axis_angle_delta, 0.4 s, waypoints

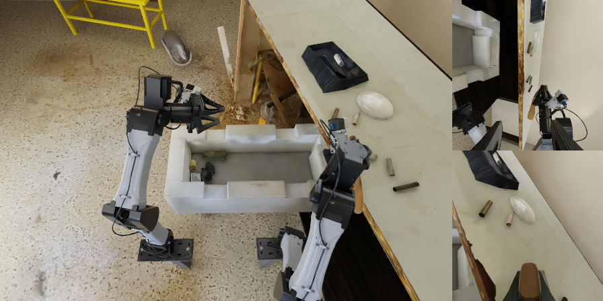R 212 -371 618, 74 -62 -24, -33 -66 68, 14. L 307 15 635, 18 -94 -29, 10 -28 96, 52. Camera -149 -1 1181, 52 -1 -86, -1 -100 0

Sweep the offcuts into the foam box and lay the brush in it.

right position: -3.2 -13.0 2.0; rotation: 0.52 -0.31 -0.79 36.4; gripper: 0.0
left position: 0.2 -0.1 -0.2; rotation: 0.88 0.43 -0.21 0.6; gripper: 5.3
